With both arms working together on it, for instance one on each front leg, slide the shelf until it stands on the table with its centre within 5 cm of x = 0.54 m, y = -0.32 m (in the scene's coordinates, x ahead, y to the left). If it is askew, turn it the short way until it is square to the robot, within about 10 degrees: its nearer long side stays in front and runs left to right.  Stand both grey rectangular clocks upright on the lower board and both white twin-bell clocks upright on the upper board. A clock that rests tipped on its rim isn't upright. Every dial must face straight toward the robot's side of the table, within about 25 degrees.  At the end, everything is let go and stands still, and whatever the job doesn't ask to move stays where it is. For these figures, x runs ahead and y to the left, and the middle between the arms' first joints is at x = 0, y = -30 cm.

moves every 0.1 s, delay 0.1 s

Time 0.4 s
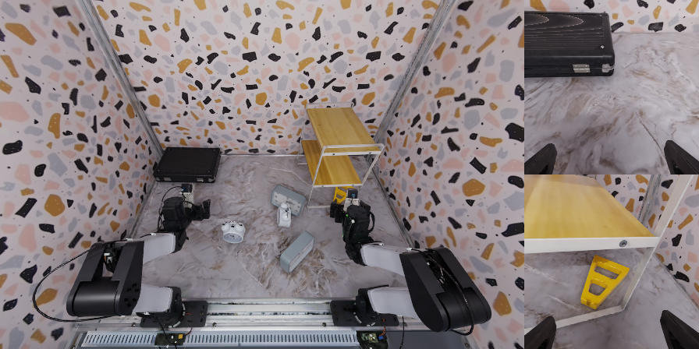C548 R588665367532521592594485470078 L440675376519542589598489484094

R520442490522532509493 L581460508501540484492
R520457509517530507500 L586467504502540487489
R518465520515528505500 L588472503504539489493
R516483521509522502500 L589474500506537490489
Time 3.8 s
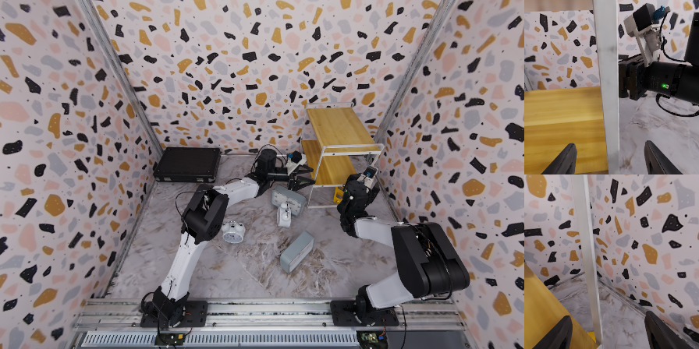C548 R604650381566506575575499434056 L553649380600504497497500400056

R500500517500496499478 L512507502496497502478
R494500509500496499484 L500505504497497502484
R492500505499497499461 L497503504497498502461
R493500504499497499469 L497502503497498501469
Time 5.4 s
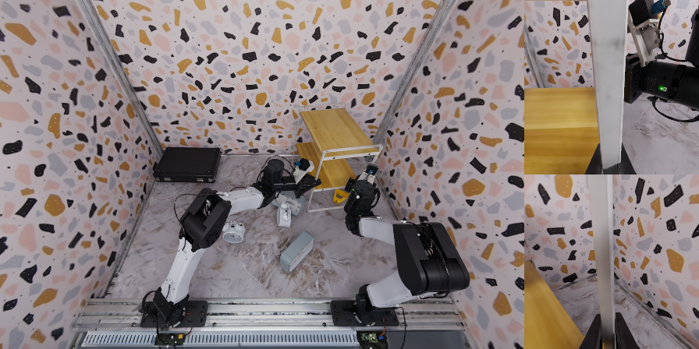C548 R603650385552505586586499448009 L556650374599506514514497401011

R491500490500489500492 L498497476501490500490
R489500491500490500492 L496498476501491500490
R486500491500491500492 L493498476501491500490
R483500492500491500492 L491498476501492500490
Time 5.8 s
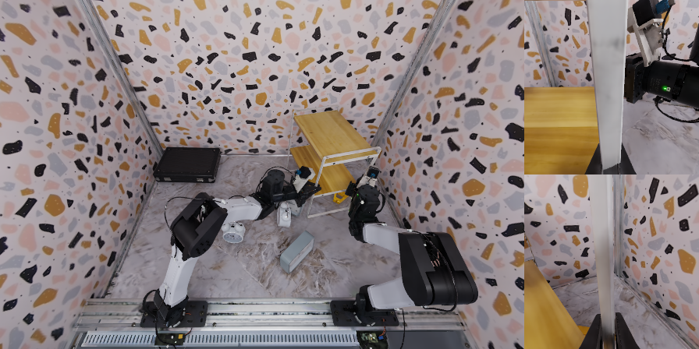C548 R600650383542505591591499458009 L555650368596506526526497403011

R481500493499491500492 L489498477501492501490
R481500494499492500492 L488498478501493501490
R480500496500492500492 L487498479501493501490
R479500498500491500492 L487498480501493501490
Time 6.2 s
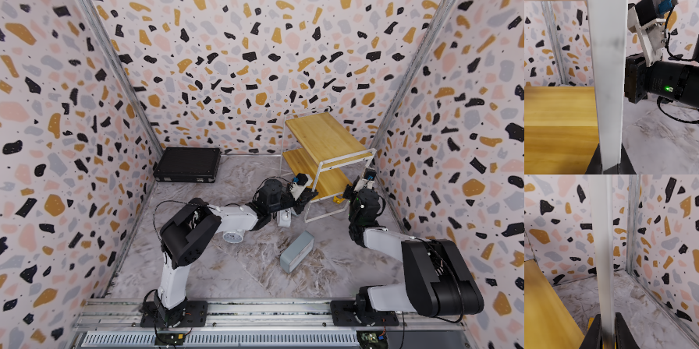C548 R594650381533506594595499467009 L550650362593506537537497407011

R478499500500491500492 L488498482501492501490
R478499502500490500492 L489499483501492501490
R478499505500489500492 L491498485501491501490
R477499507500488500492 L492498486501491501490
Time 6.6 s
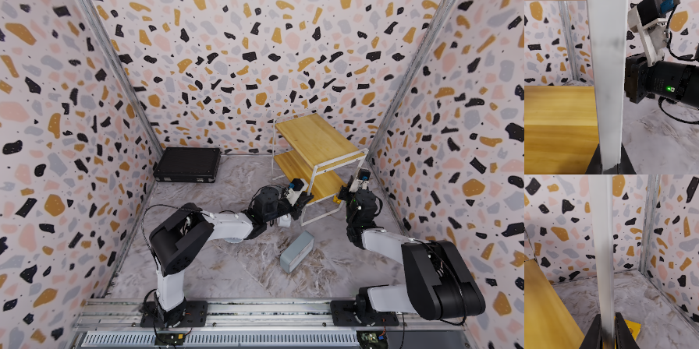C548 R588650382525506597597499475009 L546650359589506545545497411011

R477499510500487501492 L494499488501490502490
R477499513500487500492 L494499490501490502490
R483499513500490501492 L498499490501494502490
R488499511500493501492 L502499490501498502490
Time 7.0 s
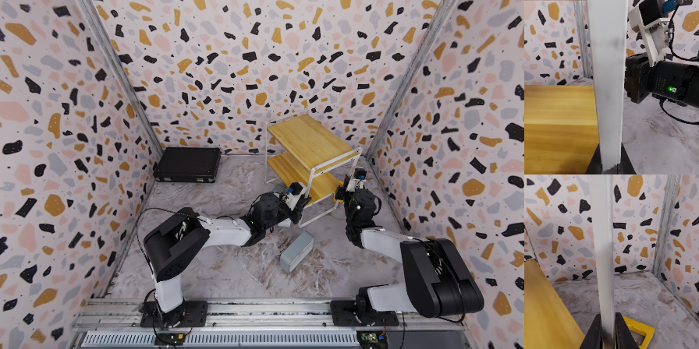C548 R584650384515506599599499485009 L544650358584506554554497416011

R492499507500495501492 L504499490
R494499506500496501492 L505499490
R494499505500497501492 L505499489
R494499505500497501492 L505499489
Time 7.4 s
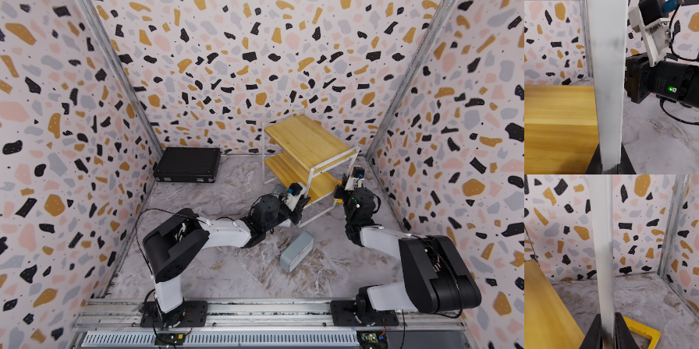C548 R583650385513506599599499487009 L543650358582506556557497418011

R494499505500497501492 L505499489501502502490
R494499505500497501492 L505499489501502502490
R495499504 L505499490501502502490
R496499503 L505499490501503502490
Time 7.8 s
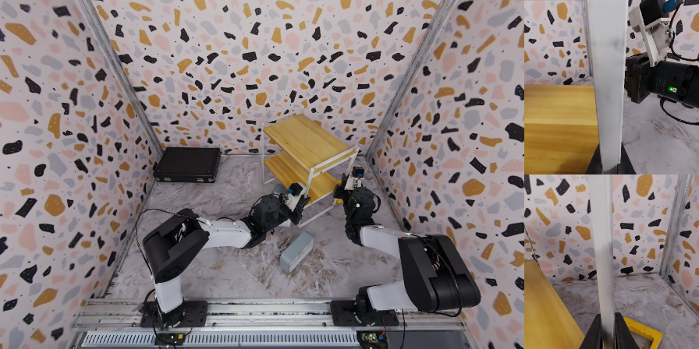C548 R582650385512506599599499488009 L543650358581507558558497419011

R497499502 L505499491501504501490
R498499502 L505499491502504501490
R498499501 L505499492502505501490
R498499501 L505499492502505501490
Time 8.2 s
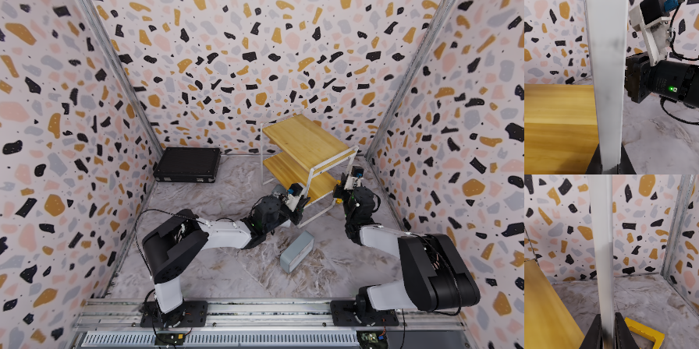C548 R582650386511506599599499489009 L543650358580507559559497420011

L505499492502505501490
L505499492502505501490
L505499492502505501490
L505499492502505501490
L505499492502505501490
L505499492502505501490
L505499492502505501490
R491500508500492500492 L505500494502497501490
R483500515500485500492 L504501497502489501490
R478501523500478500492 L507502499501482501490
R477502525500474501492 L511503501501479501490
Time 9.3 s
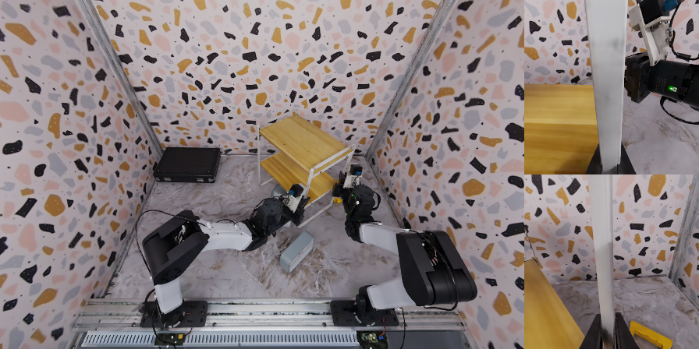C548 R579650389503506600600499497009 L543650358576507565565497424011

R480503527500474501492 L517503506502479502490
R485504528499476501493 L522504510502480502490
R488504529499479501492 L524504515502482502490
R489505528498481501492 L523504518502484503490
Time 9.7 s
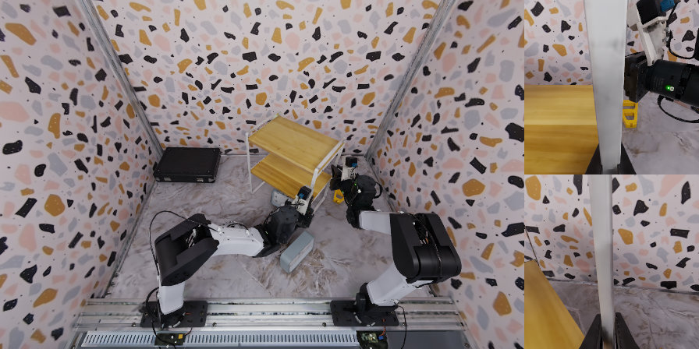C548 R573650400474505596597499526009 L547650360557508582582497443011

R490505528498483501492 L522505519502485503490
R490506527497484501492 L521505520502485503490
R489506527497485501492 L520505521502485504490
R488506527497485501492 L519506522502485504490
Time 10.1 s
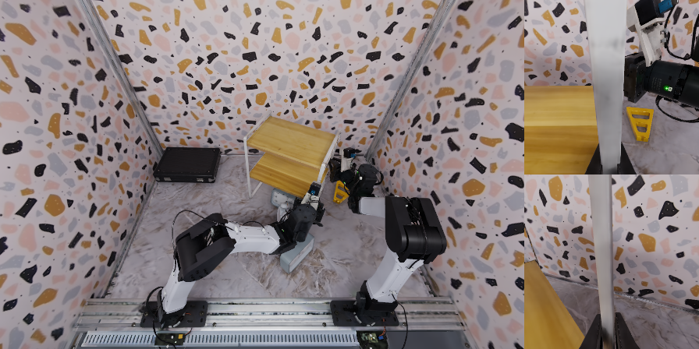C548 R571650409459504591591500541009 L552650365544507589590497456011

R486507526496486501492 L517506523501485504490
R485507525496486501492 L516506524501485505490
R483508525496486501492 L513506524501486505490
R481508524496487501492 L511506525501486505490
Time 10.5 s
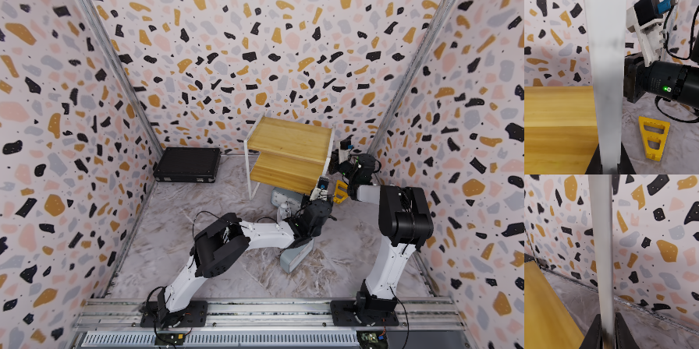C548 R567650420443504582582500557009 L556650374528507596596497472011

R477508523495488501492 L507506525501487505490
R476508523495489501492 L504506526501488505490
R472508523495491500492 L499505526501489505490
R469508522495492500492 L495505526500489505490
